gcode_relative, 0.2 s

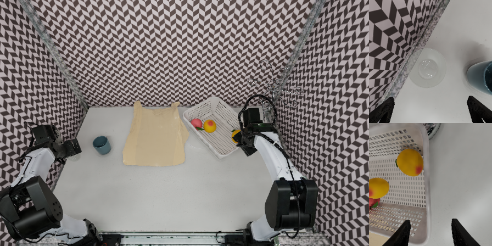R 363 -309 157, 38 -7 -92, -78 -56 -28, 55. L 346 492 130, 49 26 -83, 47 -88 0, 95. Camera -109 -55 892, 63 1 -78, 0 -100 -1

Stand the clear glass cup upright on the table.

T1 G91 G1 X4.8 Y-0.7 Z-4.4 A0.0 B-0.2 C0.1 S54.5
T2 G91 G1 X3.1 Y2.8 Z-3.7
